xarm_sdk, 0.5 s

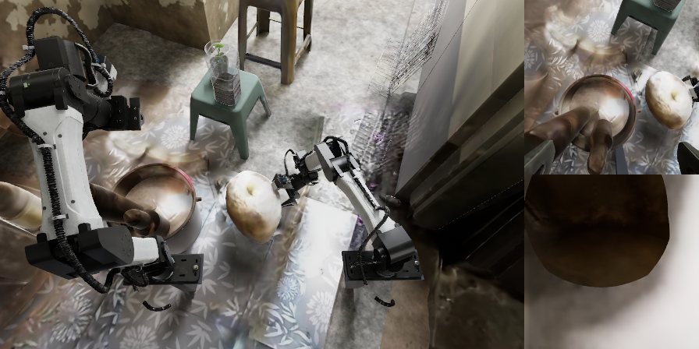R 336 -28 54, -33 80 -50, 93 38 0, 94. L 274 348 649, 49 0 -87, 2 -100 1, 94. Camera -158 30 1188, 47 0 -88, -2 -100 0
right.set_servo_cartesian([335.5, -28.3, 54.4, -179.9, -59.7, 112.1])
right.set_gripper_position(850)
left.set_servo_cartesian([274.4, 348.4, 648.6, 179.5, -29.0, 1.2])
left.set_gripper_position(850)

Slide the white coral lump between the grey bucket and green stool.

right.set_servo_cartesian([319.2, 5.9, 69.2, -180.4, -64.5, 117.4])
left.set_servo_cartesian([274.4, 348.4, 648.7, 179.5, -29.0, 1.2])
